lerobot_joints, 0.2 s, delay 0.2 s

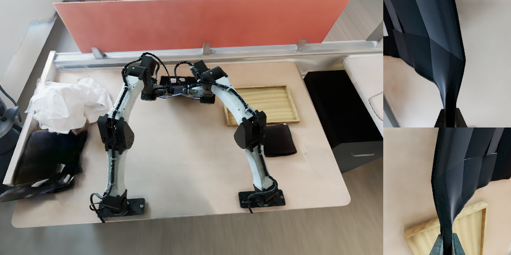R joints 28 134 137 -78 13 -55, 464 -103 159, 33 -7 -94, 93 -14 34, 8. L joints -17 135 137 -74 -3 81, 502 166 150, 31 -4 -95, -94 13 -31, 8. Camera -117 10 956, 47 -3 -88, -6 -100 0
{"right_j1.pos": 28.3, "right_j2.pos": 133.7, "right_j3.pos": 137.0, "right_j4.pos": -77.9, "right_j5.pos": 12.7, "right_j6.pos": -54.7, "right_grip.pos": 9, "left_j1.pos": -17.2, "left_j2.pos": 134.7, "left_j3.pos": 136.8, "left_j4.pos": -74.3, "left_j5.pos": -3.1, "left_j6.pos": 81.1, "left_grip.pos": 9}

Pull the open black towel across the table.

{"right_j1.pos": 25.2, "right_j2.pos": 141.4, "right_j3.pos": 137.2, "right_j4.pos": -66.9, "right_j5.pos": 13.2, "right_j6.pos": -58.6, "right_grip.pos": 0, "left_j1.pos": -16.4, "left_j2.pos": 144.2, "left_j3.pos": 141.9, "left_j4.pos": -65.2, "left_j5.pos": -3.3, "left_j6.pos": 83.1, "left_grip.pos": 0}
